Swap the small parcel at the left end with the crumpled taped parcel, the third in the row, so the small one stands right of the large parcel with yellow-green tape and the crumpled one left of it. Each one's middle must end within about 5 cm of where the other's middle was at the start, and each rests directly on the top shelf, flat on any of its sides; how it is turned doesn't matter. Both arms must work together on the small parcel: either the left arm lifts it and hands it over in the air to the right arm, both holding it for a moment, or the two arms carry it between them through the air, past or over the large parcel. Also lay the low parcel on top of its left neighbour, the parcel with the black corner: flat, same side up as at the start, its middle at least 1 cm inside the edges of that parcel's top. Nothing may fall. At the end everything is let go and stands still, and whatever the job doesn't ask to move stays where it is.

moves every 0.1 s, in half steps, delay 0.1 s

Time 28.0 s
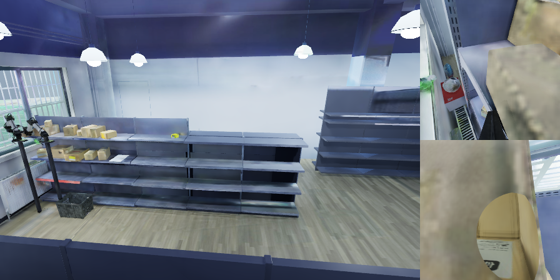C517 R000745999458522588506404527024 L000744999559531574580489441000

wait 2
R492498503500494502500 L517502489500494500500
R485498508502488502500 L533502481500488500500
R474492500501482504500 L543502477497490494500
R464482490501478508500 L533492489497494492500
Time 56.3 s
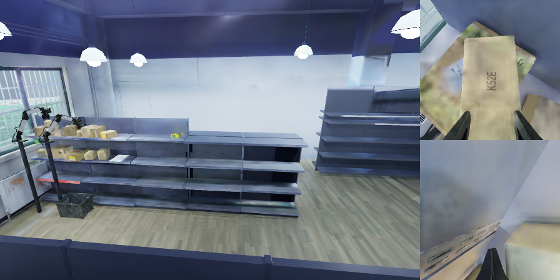C517 R000744999516583553538544419000 L000694999471577557589499545050

R535514440483520495500
R538512419477524496500
R541514404471528497500
R544514392467530497500
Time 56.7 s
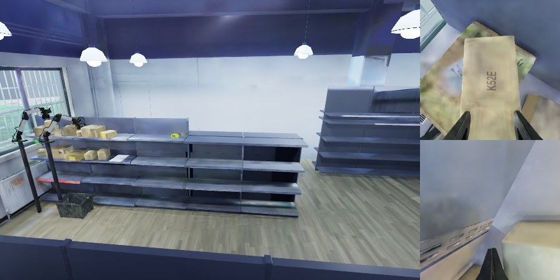C517 R000744999520585549536540416000 L000694999471577557589499545050

R546514383465532497500
R544512380465532497500
R542512380465532497500
R544510380465532497500
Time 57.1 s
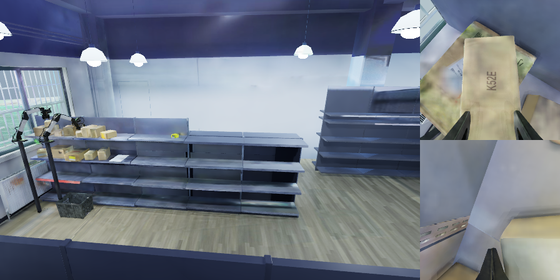C517 R000745999525589537530529409000 L000694999471577557589499545050

R546508379465534495500
R544506380465534495500
R538502397473528496500
R530494422485520496500
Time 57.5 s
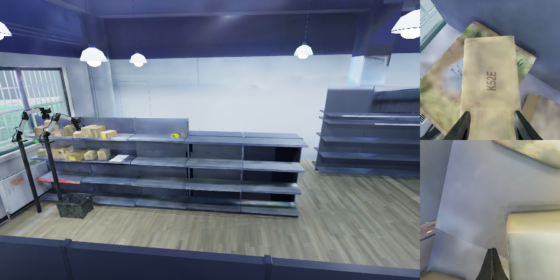C517 R000748999529593520520514403000 L000694999471577557589499545050

R523482454495514497500
R519472479503510495500
R516462501505508495500
R513456516507508495500
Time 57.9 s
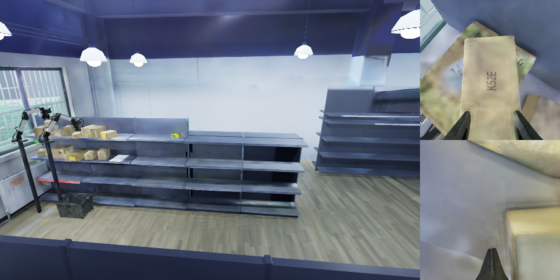C517 R000750999529595511516507402000 L000694999471577557589499545050

R512438522507508495500
R511424531509508494500
R513406530511506494500
R510398527511504494500
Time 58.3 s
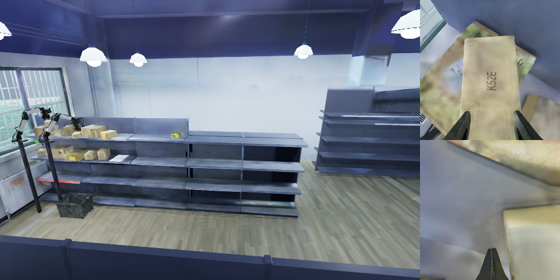C517 R000743999530595509514505401000 L000694999471577557589499545050

R506422523512504496500
R503448520510504496500
R501468518510502496500
R503470522512502496500
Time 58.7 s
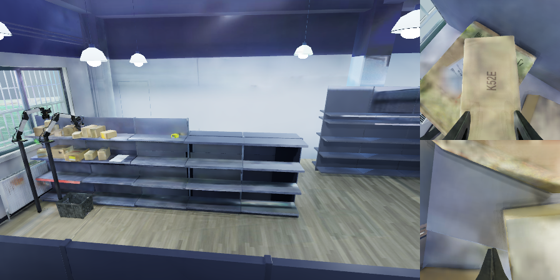C517 R000737999529595508514504401000 L000694999471577557589499545050

R507468529515502494500
R509468531515502494500
R509468529515502494500
R506474525513502494500
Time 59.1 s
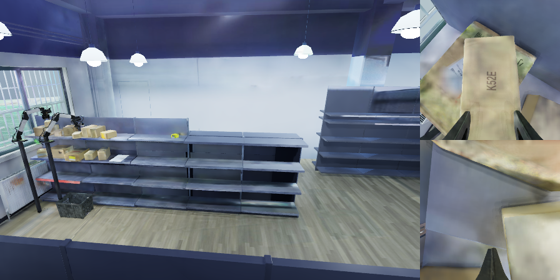C517 R000735999530595509513505401000 L000694999471577557589499545050

R503484516510500496500
R504488512508500497500
R506488509508500497500
R503490508506500497500
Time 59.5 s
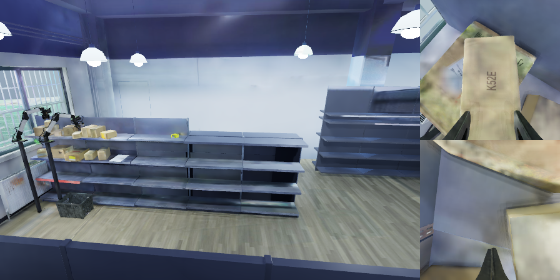C517 R000735999531595510512507401000 L000694999471577557589499545050

R503490506
R500492502
R500492500
R498494500
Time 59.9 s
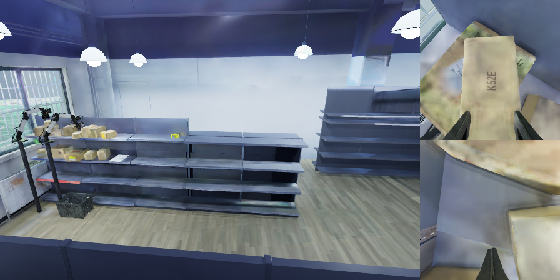C517 R000734999532594512512508401000 L000694999471577557589499545050

hold
hold
R498506500
R498506500
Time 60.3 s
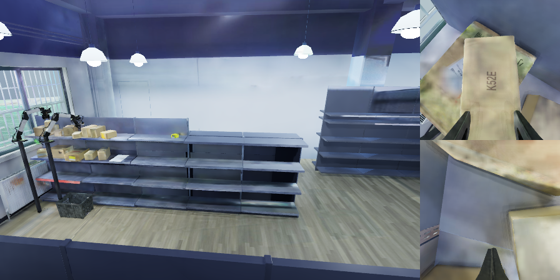C517 R000733999533594513512509401000 L000694999471577557589499545050

R498506500
R498506500
R498506498
R498506498
R506488477501500504540 L500500498500500500540
R515470453501500504540 L500500498500500500540
R520456436501498504540 L500500498500498500526
R525448417501498508540 L498500498500498500506
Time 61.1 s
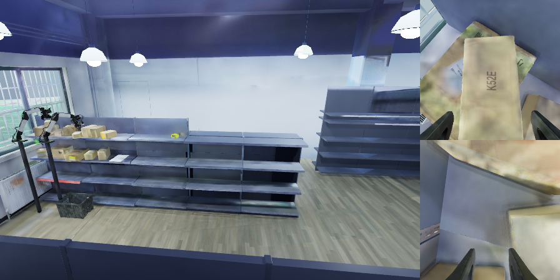C517 R000730999532593515512511401046 L000694999471577557589499545091

R525452405500498510540
R515468402498496514528
R504484400501494520512 L497500496
R498492399506492523500 L497500496500496500500
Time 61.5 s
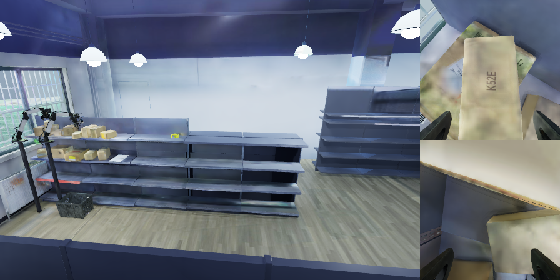C517 R000721999532593518510516402091 L000694999471577557589499546093

R497494403508492525500 L497500496
R499498405521492527500 L497500496
R496504410529492528500
R496516422539492528500
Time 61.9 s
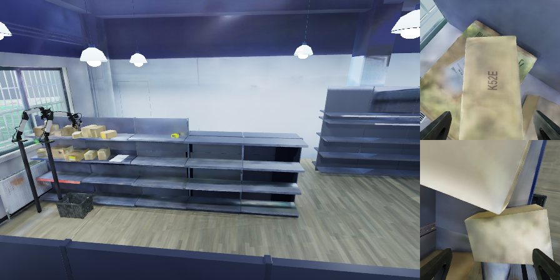C517 R000720999521595525506524403093 L000694999471577557588499547093

R503516443546492523500
R509516468553492516500
R511516480556492511500
R516514485560494507500
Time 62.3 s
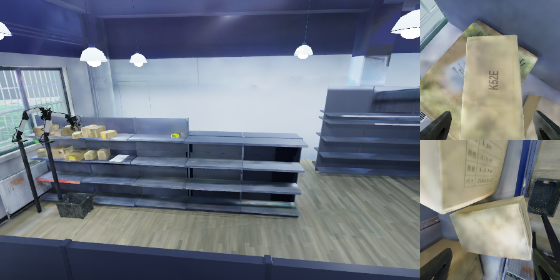C517 R000724999512591540499540408093 L000694999471577557588499547093

R520510489561496502500
R522508488562498498500
R523506490562498494500
R522506488563498490500
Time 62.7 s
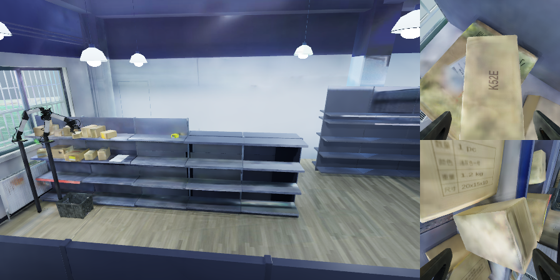C517 R000729999509579560492561421093 L000694999471577557588499547093

R524506488563498488500
R520510485563498488500
R518516483563498488500
R507530481563496490500
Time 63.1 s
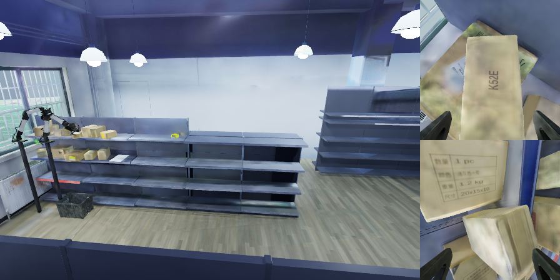C517 R000732999514561578492579440093 L000694999471577557588499547093

R499546478564496492500
R482552477562494492500
R472548478559492491500
R467534483551488488500
